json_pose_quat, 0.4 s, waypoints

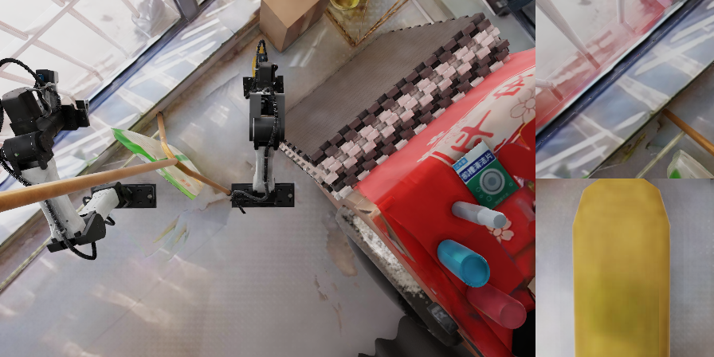R 395 -234 -724, 37 2 -93, 4 -100 0, 94. L 271 275 -268, 47 -1 -88, 0 -100 1, 93. Camera 158 -199 852, -7 -3 -100, 0 -100 3
{"right": {"position": [0.395, -0.234, -0.724], "rotation": [0.005, -0.982, -0.020, -0.189], "gripper": 0.094}, "left": {"position": [0.271, 0.275, -0.268], "rotation": [0.006, 0.970, 0.003, 0.244], "gripper": 0.093}}

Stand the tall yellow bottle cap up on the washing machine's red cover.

{"right": {"position": [0.376, -0.224, -0.805], "rotation": [0.008, -0.986, -0.027, -0.162]}, "left": {"position": [0.271, 0.274, -0.267], "rotation": [0.007, 0.970, 0.004, 0.244], "gripper": 0.094}}
